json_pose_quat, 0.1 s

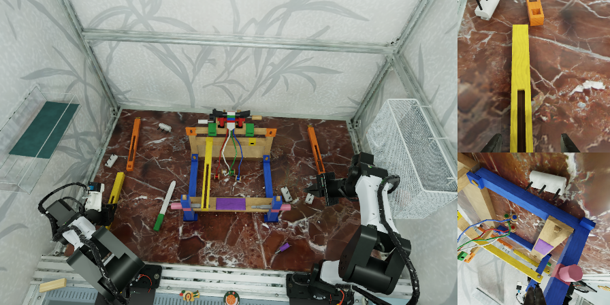R 268 -263 164, 27 66 -70, -86 -17 -48, 0. L 213 431 64, 73 -3 -68, -2 -100 3, 48. Camera -155 -23 967, 57 3 -82, 6 -100 0
{"right": {"position": [0.268, -0.263, 0.164], "rotation": [0.375, -0.760, 0.524, 0.084], "gripper": 0.000}, "left": {"position": [0.213, 0.431, 0.064], "rotation": [0.018, 0.917, -0.001, 0.398], "gripper": 0.048}}

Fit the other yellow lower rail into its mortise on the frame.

{"right": {"position": [0.237, -0.251, 0.145], "rotation": [0.440, -0.732, 0.492, 0.168]}, "left": {"position": [0.208, 0.442, 0.057], "rotation": [-0.007, 0.925, 0.012, 0.381]}}
